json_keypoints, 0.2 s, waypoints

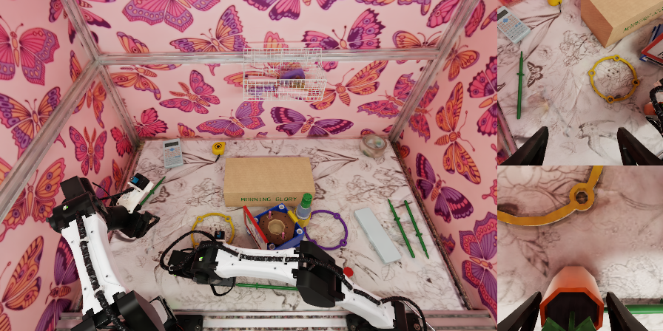R 143 160 30, 26 -4 -97, -7 -100 2, 67. L 247 353 219, 54 -34 -77, -54 -84 0, 68. Camera -128 62 880, 64 1 -77, 0 -100 -1
{"right": {"points": [111.7, 164.7, 146.3, 145.7, 203.7, 29.5, 139.7, 116.6, 31.3]}, "left": {"points": [182.4, 394.1, 312.0, 223.1, 315.6, 219.6, 270.5, 390.2, 219.3]}}

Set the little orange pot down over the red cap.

{"right": {"points": [113.6, 163.4, 157.6, 147.3, 205.1, 41.5, 141.7, 116.9, 41.8]}, "left": {"points": [182.3, 394.0, 311.9, 222.9, 315.5, 219.5, 270.3, 390.1, 219.2]}}
